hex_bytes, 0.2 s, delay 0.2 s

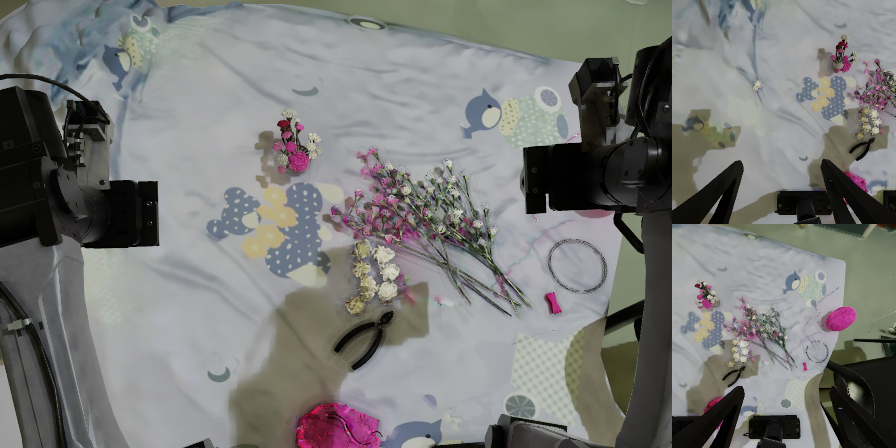R 259 566 328, -2 88 48, 100 0 5, 92. L -253 596 296, -4 90 43, 100 2 5, 83. Camera 886, 0 90 43, 100 0 0

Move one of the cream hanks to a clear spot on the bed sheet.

8008008008008008000008436A4A9778E76992344F
